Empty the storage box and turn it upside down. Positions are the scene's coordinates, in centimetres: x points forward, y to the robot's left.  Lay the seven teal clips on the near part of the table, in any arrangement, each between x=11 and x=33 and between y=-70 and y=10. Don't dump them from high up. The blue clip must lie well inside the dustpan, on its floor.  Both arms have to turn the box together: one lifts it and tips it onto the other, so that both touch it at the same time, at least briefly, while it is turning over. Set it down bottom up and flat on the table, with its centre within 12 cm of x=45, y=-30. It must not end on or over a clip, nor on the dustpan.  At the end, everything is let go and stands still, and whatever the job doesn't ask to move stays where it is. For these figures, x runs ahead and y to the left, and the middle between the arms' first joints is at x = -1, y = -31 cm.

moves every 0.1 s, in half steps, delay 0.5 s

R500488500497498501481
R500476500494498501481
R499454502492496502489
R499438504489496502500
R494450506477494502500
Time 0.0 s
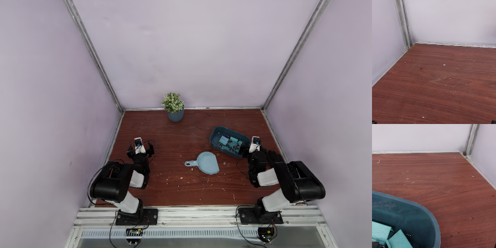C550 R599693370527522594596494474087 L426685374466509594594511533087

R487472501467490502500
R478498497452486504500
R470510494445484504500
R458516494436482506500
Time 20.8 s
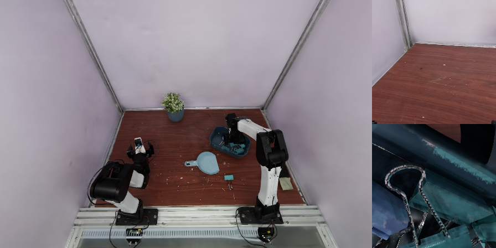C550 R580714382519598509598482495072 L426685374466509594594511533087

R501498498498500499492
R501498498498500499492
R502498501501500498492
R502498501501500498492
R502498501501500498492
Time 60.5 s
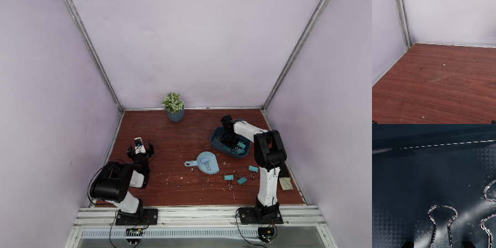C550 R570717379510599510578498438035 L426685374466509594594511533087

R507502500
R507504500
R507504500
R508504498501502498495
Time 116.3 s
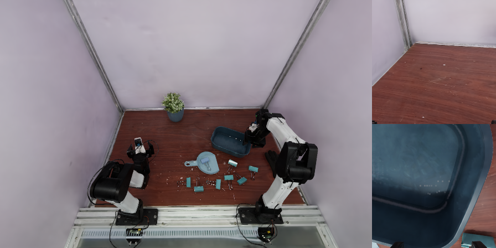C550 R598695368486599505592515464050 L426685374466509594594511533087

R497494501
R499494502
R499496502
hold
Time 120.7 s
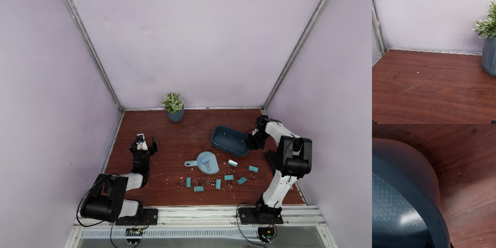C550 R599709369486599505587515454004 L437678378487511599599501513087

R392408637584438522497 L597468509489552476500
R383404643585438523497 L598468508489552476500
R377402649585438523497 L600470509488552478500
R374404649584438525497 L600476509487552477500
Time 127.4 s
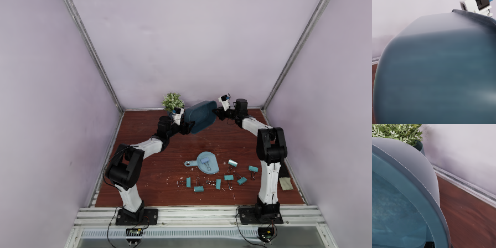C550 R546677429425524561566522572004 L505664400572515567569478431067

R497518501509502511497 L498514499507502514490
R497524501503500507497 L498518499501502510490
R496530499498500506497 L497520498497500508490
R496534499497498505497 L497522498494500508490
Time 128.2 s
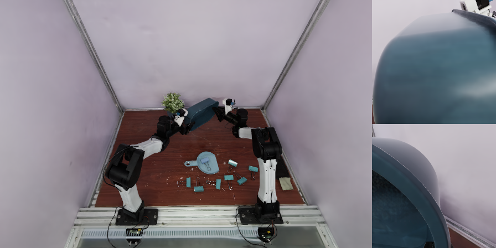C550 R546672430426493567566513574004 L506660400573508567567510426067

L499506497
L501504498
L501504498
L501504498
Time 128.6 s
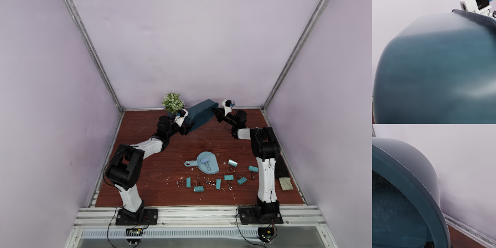C550 R545676430425492566565516575004 L505662400573512568567510426067

L501504498
hold
hold
L501504498
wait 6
R500500500500500500540
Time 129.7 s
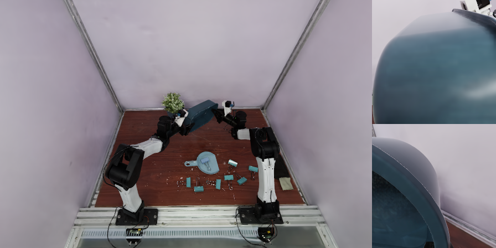C550 R545676430425492566564516575004 L505663400573513568567511426067

R500500500500500500540
R500500500500502500535 L500492500
R501502503500502500509 L499470509509496489490
R502502504500502500505 L498460513513494487490
R503502502 L498460513513494487490
L498462513514496490490
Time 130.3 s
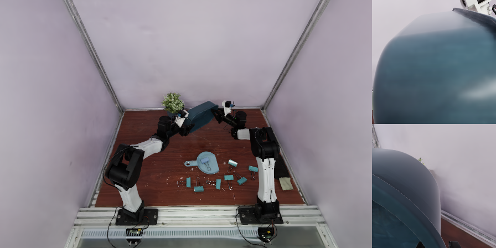C550 R545676429425492565564515575041 L506667398574519565564510424067

L498468511513496492490
L496476509509496494490
L497484508507496497490
R521500483 L497492505
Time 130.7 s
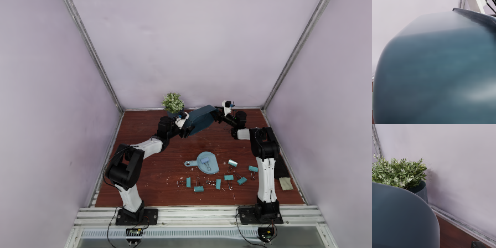C550 R545676429425492565564515575050 L506667398574519565564509424067

R542498466 L498498503
R567496446495500497500 L497512501516502516490
R592478438494498494500 L496524499531508530490
R595456455494496487500 L496540499548512547490
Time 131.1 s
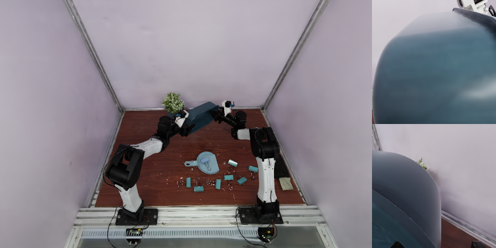C550 R545676429425492565564515575050 L506664399574513566565510425067

R585456473492492480500 L494550498559514556490
R568480485483490474500 L495554497566516563490
R556502492476488474500 L495548497569518565490
R550512493473488475500 L494542498574520566490
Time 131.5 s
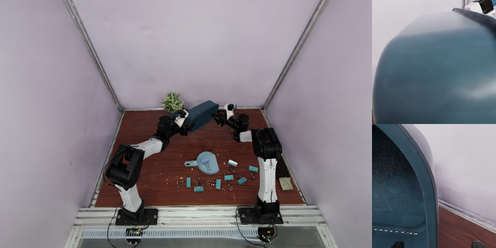C550 R553681424426497567566519573050 L506663399574512567565517426067

R550514490472488477500 L494540498575520567490
R543510486474488478500 L493544496575520567490
R538504482477488480500 L494550494574522566490
R519504479482490488500 L496558495570520564490
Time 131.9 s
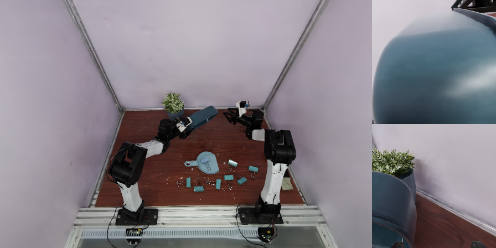C550 R568674424426505567567514573050 L507672397574515565550552431067

R502506475486490493500 L496564495567520562490
R493510474489492498500 L499566494554518548490
R491500477493492500500 L499562494544514539490
R492492483497494501500 L499556497534512528490
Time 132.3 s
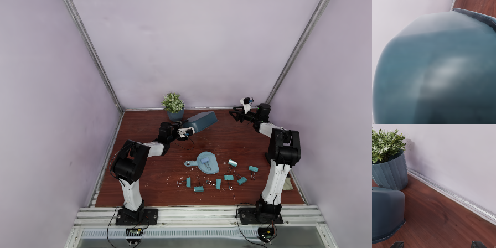C550 R577675426426520564567514573050 L507680396575516564523585452067

R492488483499494502500 L499552497531510523490
R493486486 L499536497519508515490
R495484489 L499526494509506511490
R497486493 L498518492500504507490
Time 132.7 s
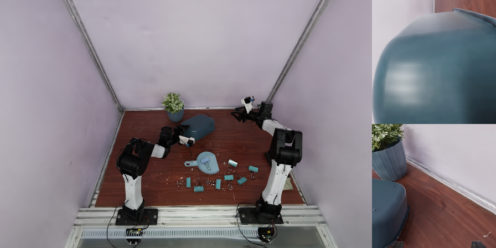C550 R579677425426526562567515573050 L507692394576519562496597475067

R498496496 L498518492497504505490
R499504497 L498518492497502505490
R500508500 L498516492495502504490
R500508500 L497516493495502504490
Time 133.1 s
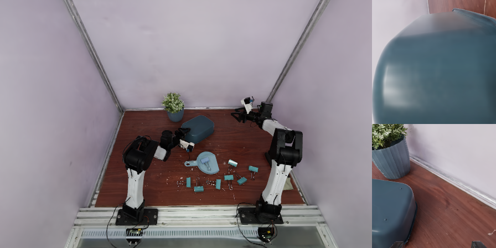C550 R578676423425526560565516574050 L508697394576517563488599489067

R500506500 L499516494493502503490
R500504500 L499516494493502503490
R502504501 L499514494493502503490
L499514494493502503490
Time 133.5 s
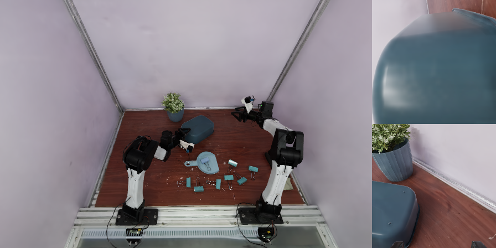C550 R578675423424525560564516575050 L507697394576517562486599490067

L499514494494502501490
L501514496494502501490
L501514496494500501490
L501514496494500501490
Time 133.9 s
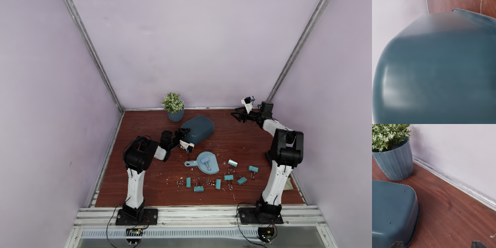C550 R578675423424526560564516575050 L507697394576517562486599491067

L501514496494500501490
L501514496494500501490
L501514496494500501490
L499514497494500501490
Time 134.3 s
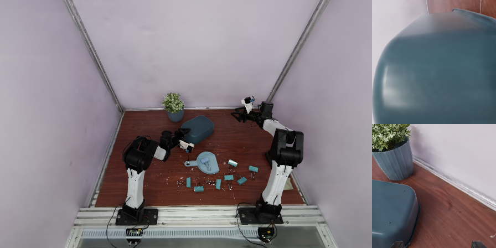C550 R578675423424525560564516575050 L507697394577517562486599491067

L499512497
L499512497
L499512497
L498512499
L498510499
L499510497
L499510497496500502521
L498508499496500502521
L498508499497500501519
L503470509511500495500
L508446517520500492500
L506448516519500493500
L508458517511500502500
L507470519502500511500
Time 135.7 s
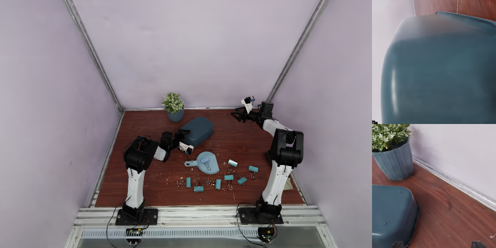C550 R578675423424525560564516575050 L506706391576527559482596480087

L508484517493500522500
L504492512484500531500
L458490469484496523500
L412490427483494515500
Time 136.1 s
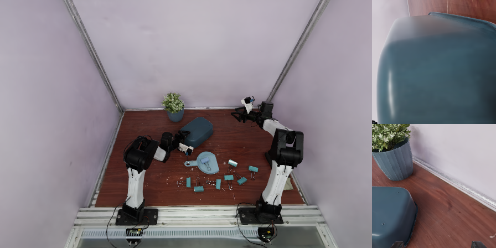C550 R578675423424525560564516575050 L506705392576526560482596480087

L379492397479490510500
L371490397476490508500
L403478418479494506500
L432478426482500505500
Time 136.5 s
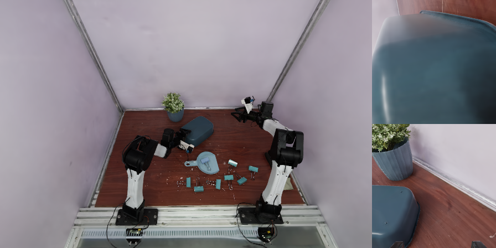C550 R578675423424525560565516575050 L507705393574537556473593473087

L465492448487504506500
L485508461489506505500
L496516473491506503500
L497514479493504503500
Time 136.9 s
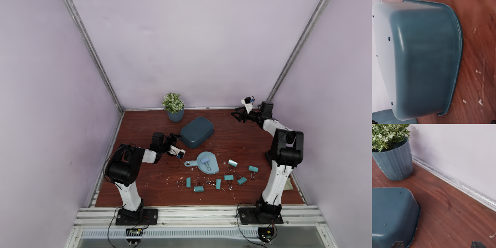C550 R578675423424525560565516575050 L487703379567546558473588461087

L497508483496504502500
L497506486
L498504489
L499498494
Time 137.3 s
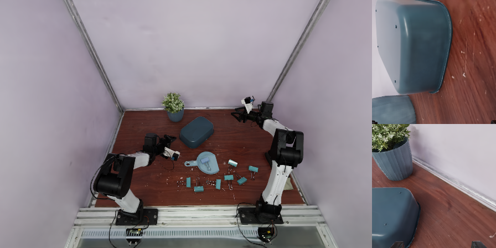C550 R578675423424525560565516575050 L483700375567549555472586458087

L499494497
L500494500
L500496500
hold
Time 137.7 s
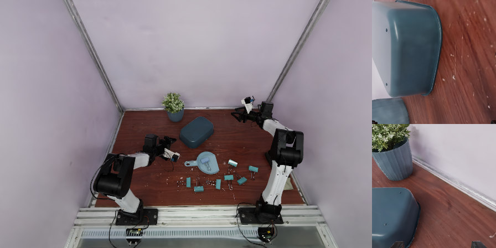C550 R578675423424525560565516575050 L483702373568551553471585456087

hold
hold
hold
hold
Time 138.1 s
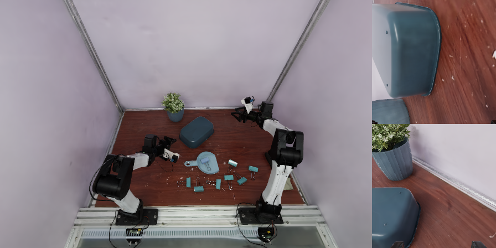C550 R578675423424525560565516575050 L483701373568551553471585457087

hold
hold
hold
hold
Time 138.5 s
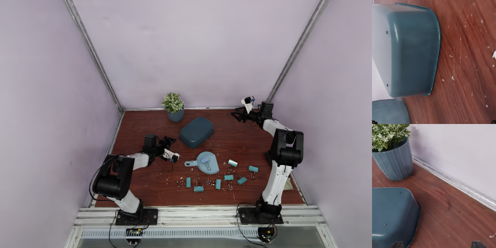C550 R578675423424525560565516575050 L483701372568551553471585457087

hold
hold
hold
hold
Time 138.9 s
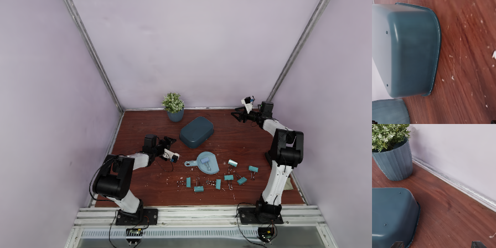C550 R578675423424525560565516575050 L483701372568551553471585457087

done
